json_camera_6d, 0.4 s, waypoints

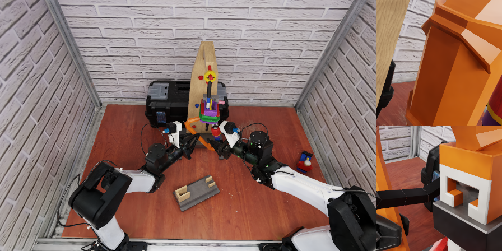R 102 37 804, -75 -42 51, 64 -67 38, 59. L 28 38 821, 74 -59 33, 59 31 -75, 16. Camera 887, 1 -63 -78
{"right": {"position": [0.102, 0.037, 0.804], "rotation": [-0.185, -0.610, -0.771, 0.637, -0.672, 0.379], "gripper": 0.059}, "left": {"position": [0.028, 0.038, 0.821], "rotation": [-0.333, -0.747, -0.575, 0.585, 0.314, -0.747], "gripper": 0.016}}

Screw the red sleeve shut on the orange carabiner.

{"right": {"position": [0.110, 0.019, 0.795], "rotation": [-0.153, -0.568, -0.809, 0.892, -0.431, 0.134], "gripper": 0.060}, "left": {"position": [0.026, 0.035, 0.820], "rotation": [-0.333, -0.746, -0.577, 0.602, 0.303, -0.739], "gripper": 0.001}}
